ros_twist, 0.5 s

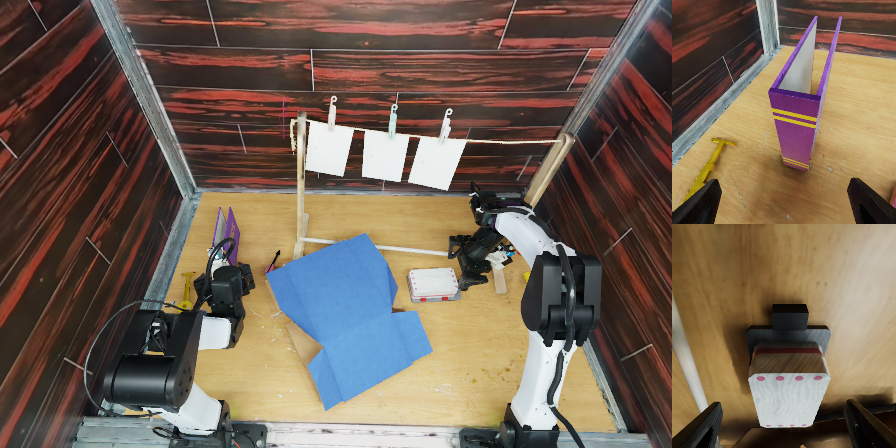R 399 -255 80, -3 23 -97, -100 -8 1, 91. L 376 366 87, 82 41 -41, 42 -91 -7, 91. Camera -101 53 893, 63 2 -78, 3 -100 0

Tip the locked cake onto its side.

right_twist: {linear: {x: -0.009, y: 0.013, z: -0.056}, angular: {x: 0.07, y: 0.01, z: -0.03}}
right_gripper: {position: 0.091}
left_twist: {linear: {x: 0.000, y: 0.000, z: 0.000}, angular: {x: 0.00, y: 0.00, z: 0.00}}
left_gripper: {position: 0.091}
